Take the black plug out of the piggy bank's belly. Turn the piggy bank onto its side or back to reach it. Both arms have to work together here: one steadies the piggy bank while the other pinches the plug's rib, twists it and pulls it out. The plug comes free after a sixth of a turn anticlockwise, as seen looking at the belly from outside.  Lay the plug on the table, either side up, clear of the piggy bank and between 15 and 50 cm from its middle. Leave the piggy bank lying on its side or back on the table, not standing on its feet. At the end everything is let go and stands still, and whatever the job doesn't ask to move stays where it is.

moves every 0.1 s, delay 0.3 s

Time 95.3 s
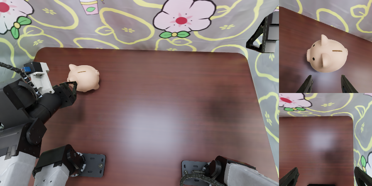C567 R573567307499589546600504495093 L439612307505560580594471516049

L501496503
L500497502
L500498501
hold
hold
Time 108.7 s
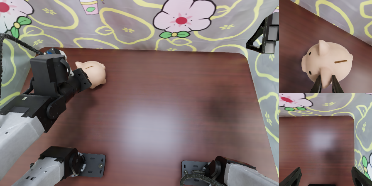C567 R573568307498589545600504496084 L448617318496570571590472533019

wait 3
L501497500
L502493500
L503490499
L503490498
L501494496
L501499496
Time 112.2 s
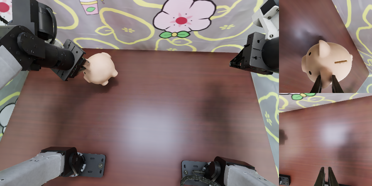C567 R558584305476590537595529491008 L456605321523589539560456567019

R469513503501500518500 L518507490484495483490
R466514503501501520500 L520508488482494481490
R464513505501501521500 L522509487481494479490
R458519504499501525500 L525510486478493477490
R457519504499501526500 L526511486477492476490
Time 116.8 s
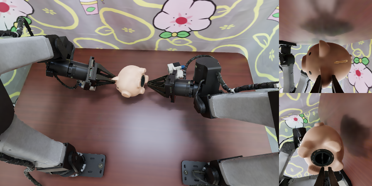C567 R507618310406524525516594471008 L478617313587548498501503600019

R494496511
R497495512502502501500
R500496512502503501500
R500496512501503500500
R501496511501503500500
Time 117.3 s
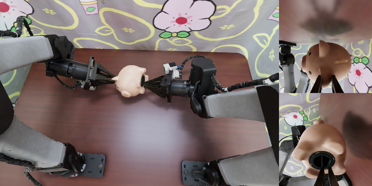C567 R504618309405522522516595472008 L478617313587548498501502600019

R501497510501503500500
R501498508
R501500506
R501500504
R501500503
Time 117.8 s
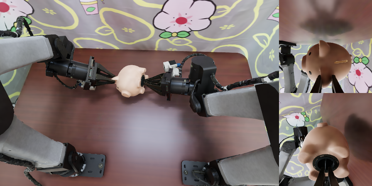C567 R504617311405522524515595473008 L478617313587549498501502600019

hold
hold
hold
hold
R499500500
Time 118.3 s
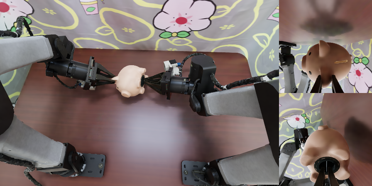C567 R504618312406522525515595472008 L478617313587549498501502600019

R498501500
R498501500
hold
hold
hold
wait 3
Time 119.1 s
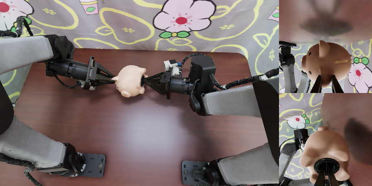C567 R503618312406522525515595473008 L478617313587549498501502600019

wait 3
R499501499
R499501498
R499501498
R500502499
R500502498
R500502498
R500502498
R501502498
R501502498
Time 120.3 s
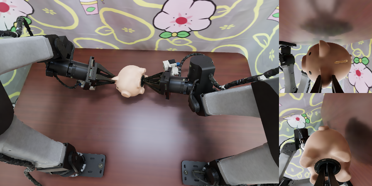C567 R503618312406522525514595473008 L478617313587549498501502600019

R501502498
R501503497
R502503497
R501503498
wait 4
R499500502
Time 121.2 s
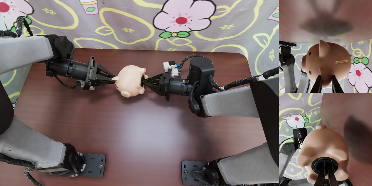C567 R503619311406522525515595472008 L478617313587549498501502600019

R498500503
R496500504
R495499504
R495497504
R496496504
R497496504
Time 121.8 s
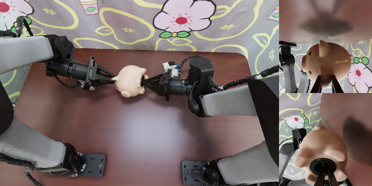C567 R503620311406522525515595471008 L478617313587549498501502600019

R497495504
R497495504
R497495504
R497496503
R498498502
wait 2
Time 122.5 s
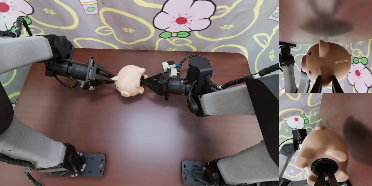C567 R502619312406522525515595472008 L477617314587549499501502600019

hold
R504500499
R506499498
R509499497
R507499495
R506499495
R504498494
R504498494
R504498494
R504498494
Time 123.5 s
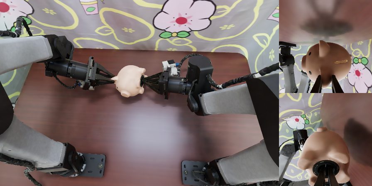C567 R503619313406522526514595472008 L477617313587549498501502600019

R503499495
R502500496
R501501498
hold
hold
hold
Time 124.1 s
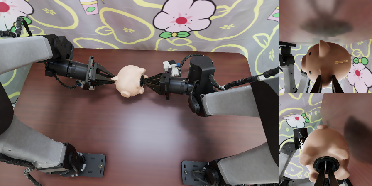C567 R503618312406522525515595472008 L477617313587549498501502600019

hold
R499500501
R499500502
R499500502
R499500502
R499500502
R499500502
R499500502
R499500502
R499500502
R499500502
R499500503
R498500505
R498500505
R499501503
R500501502
R500502501
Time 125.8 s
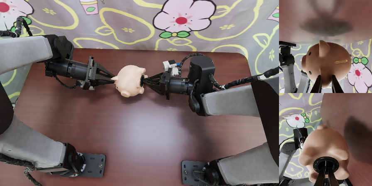C567 R503618312405522525515595473008 L477617313587549498501502600019

R500502501
R500502501
R500502501
hold
hold
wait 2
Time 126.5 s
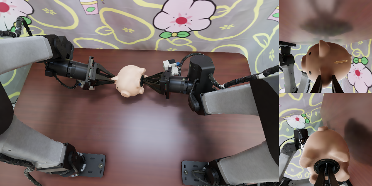C567 R503618313406522525514595472008 L477617313587549498501502600019

R499500499
R499500497
R499500497
R499500497
R499501497
R499501497
R499501497
R500501497
R500501498
hold
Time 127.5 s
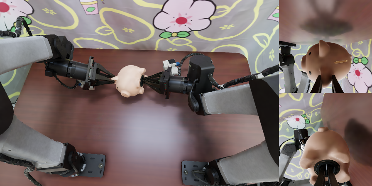C567 R503618313406522525514595473008 L477617313587549498501502600018

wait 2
R498499500
R497500500
R495500501
R495500502
R497501502
R498501502
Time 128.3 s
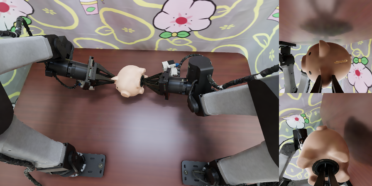C567 R502618312406522525515595472008 L477617313587549498501502600018

R499501501
hold
hold
hold
hold
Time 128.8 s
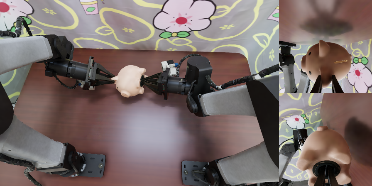C567 R502618312406522526515595472008 L477617313587549498501502600018

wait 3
R499499501
hold
R499499501500500500492
R499499501500500500492
hold
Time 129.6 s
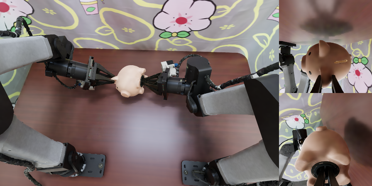C567 R501619312406522526515595472008 L477617313587549498501502600018

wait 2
R499499500519495495500
R499499500538491489500
R499499500556487484500
R500499500567485481500
R500499500567485482500
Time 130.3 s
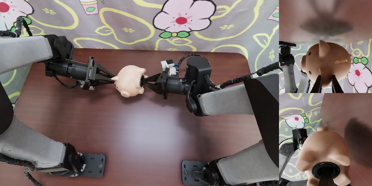C567 R501619313406522525518597483001 L477617313587549498501502600018

R500500500564486482500
R500500500548489487500
R500500500535492490500
R501500499521495494500
R502499499513497497500
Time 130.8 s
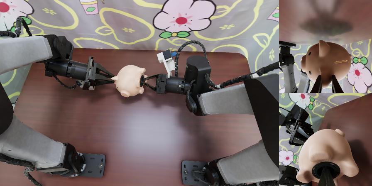C567 R501619313406522525532579553001 L477617314587549499500502600018

R505499498507498498500
R508498497505499499500
R509498497503499499500
R510497495
R512496494
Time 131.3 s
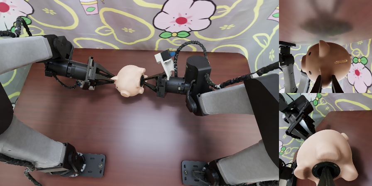C567 R501619313406522525533567566001 L477617314587549499500502600018

R513496495
R511497496
R509498496 L498502500
R507499497 L498502500
R507499497 L498502500
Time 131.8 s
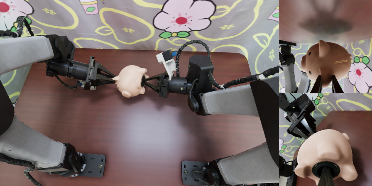C567 R503618312405522523532566567001 L478617313588548498502502600018

R506499497 L498502500
R506499497
R504499497
R503500497
R501501497
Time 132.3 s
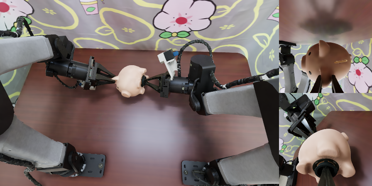C567 R504618312405522524533566567001 L478617313588548498501502600018

R500501498
hold
hold
hold
R513499496498500494500
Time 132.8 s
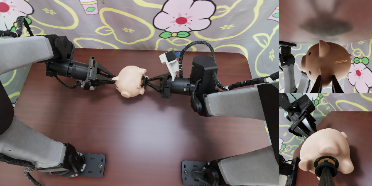C567 R505618311406522524533566568001 L478617313587549498501502600018

R527498492497500488500
R535498491495500482500
R534503489493498477500
R531514483487497474500 L500501500500500501490
R532523479484498472500 L500501500501500502490
R534526477484499470500 L500502500501500503490
R535524478485499470500 L501502501501500504490
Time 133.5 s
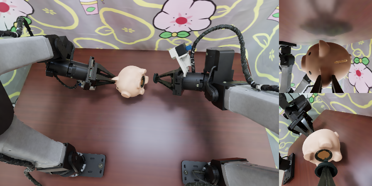C567 R517613311413542525547557567001 L478617313587549498501502600018

R535521480487499469500 L501502501502500505490
R535519482488499469500 L502503501502500505490
R535520483489500469500 L502503501501500505490
R535520485489500470500 L503504501501501505490
R534520487489500470500 L502504501501501505490
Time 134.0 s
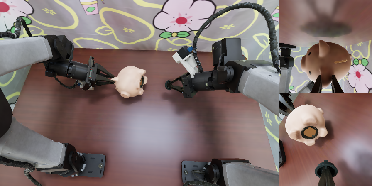C567 R529620306432571517564547561001 L477618313585553499500501600018

R533520490490500469500 L502505501502501505490
R531523491490500469500 L502505501502500505490
R528526490489500469500 L502505501502500505490
R526527491488500469500 L502504502502500505490
R523524494489501471500 L502504503502501504490
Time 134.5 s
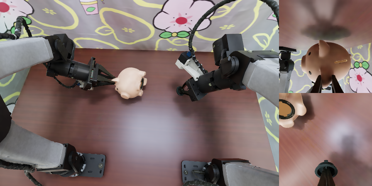C567 R539625304456589512576529558001 L477619313582557499501500600018

R520518497492503477500 L502504503502501504490
R516515498494503481500 L502503502502500503490
R513513498495503485500 L502503502502500503490
R509514498495503487500 L502502502
R508513499496503489500 L502502503
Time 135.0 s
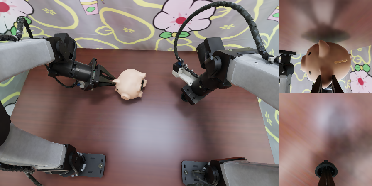C567 R545633301483599503581512558001 L477621313579561500501499600018

R507512500497503490500 L502502502
R507513500497502491500 L502502502501501502490
R506513499496502491500 L502502502
R505511498496502492500 L503501502
R504508497497502494500 L502500502
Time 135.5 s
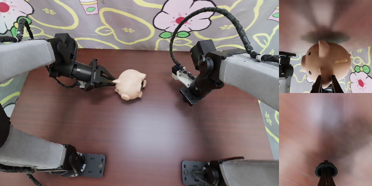C567 R547636301493600501582505557001 L477622313578562500500499600018

R504505498498502495500 L502500502
R504505498497502496500 L501500502
R503505497497502496500 L500499502
R503505497497502496500 L500499502
R502504497497501497500
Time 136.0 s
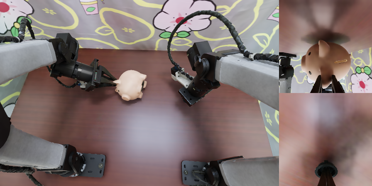C567 R547638302496600501582503557001 L478622313578563500501499600018

R502502498498501498500
R501500498
hold
hold
hold
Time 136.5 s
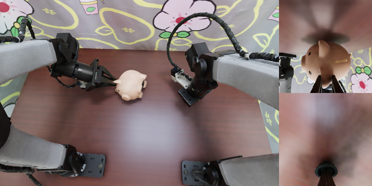C567 R548640301499600498583502556001 L478622313577563500501499600018

hold
hold
hold
hold
R500502501 L500503500
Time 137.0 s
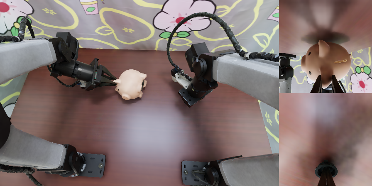C567 R548639301500600498583502556001 L478622313577563500501498600018

R500503501 L500505500
R500505501 L500508500
R500506501 L500510499
R500506501 L500513498
R500505501 L500515497
R500504500 L500517495
R500504500 L500518494497500500490
R500504499 L500516494497500500490
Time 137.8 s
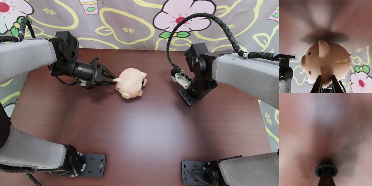C567 R548640301500600498583502556001 L478622315577563502501495600018

R500500500 L500500500500500500490
L500500500
hold
hold
hold
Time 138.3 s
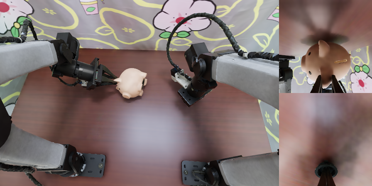C567 R548640301500600498583501556001 L478623315578563503501494600018

R500502499 L500501499499500500531
R500503499 L500501499499500500531
R500503499500500500514 L492493498499500500535
R500503499500500500509 L483486497499500500511
R500497499500500500506 L478478496499500500506
R500491499 L475475495
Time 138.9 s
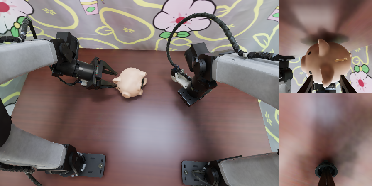C567 R548640301500600498583501556003 L478622315578563503501494600052

R500477499 L478472491
R500463500 L480470489499503500500
R500448502501500500519 L483468489499503500500
R500441500501500500519 L485468488499503500500
R501451495499500500539 L491479488498503500500
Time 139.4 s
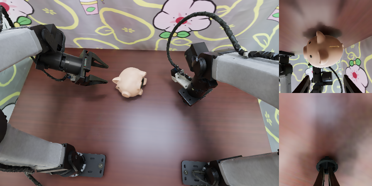C567 R548637301500600497583502556009 L470612317578563505499493600057

R502464490497500499529 L495489488497502500500
R502476488496500499515 L498498489497502500500
R502481490497500499500 L498501492
R501482494 L497501494
R501482496 L497501496
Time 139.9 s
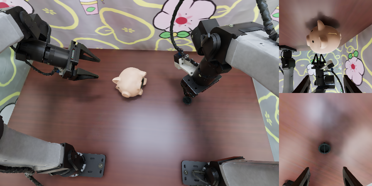C567 R547621303499600498583501556055 L467604316579562503501494600057

R500482498 L497501496
R500481499 L498501497
R500482499 L499502498
R501485499 L499501499
R501489499
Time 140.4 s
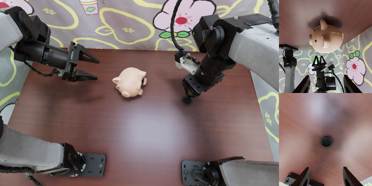C567 R547617302500600496583502556055 L466604315579562502502494600057

R501491499
R501491500
R500491500
R500492501
R500495501
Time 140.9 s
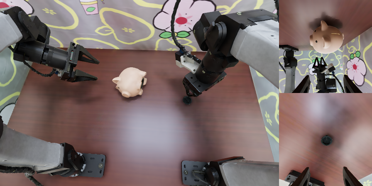C567 R547615301500600496583502556055 L466604315578562502502494600057

hold
hold
hold
hold
hold
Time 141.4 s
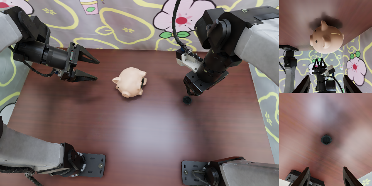C567 R547613301500600498583502556055 L466604315578562502502494600057

hold
hold
hold
hold
hold
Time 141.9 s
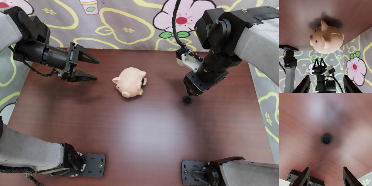C567 R547613301500600498583502556055 L466604315578562502502494600057

hold
hold
hold
hold
hold
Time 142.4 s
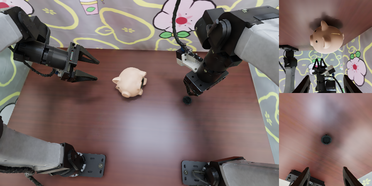C567 R547613301500600498583502556055 L466604315578562502502494600057

done
